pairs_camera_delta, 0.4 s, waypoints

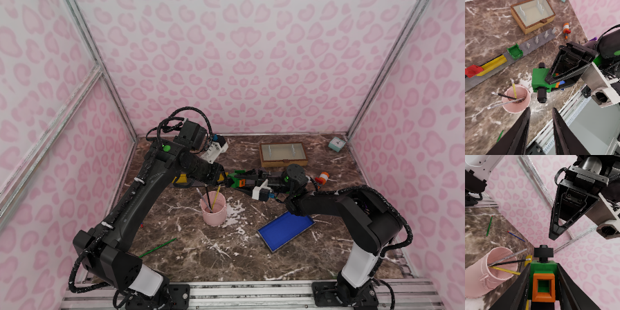R 20 92 765, -100 -7 -5, 8 -97 -22, 38. L -40 74 720, 54 35 76, 75 19 -63, 35. Camera 883, -1 -63 -77

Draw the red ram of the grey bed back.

R: position x=-7 y=-9 z=+20 rotation rx=-3.8 ry=+2.9 rz=-0.2 grip=-14 | L: position x=-18 y=-2 z=+5 rotation rx=-1.3 ry=-6.3 rz=-1.7 grip=+8
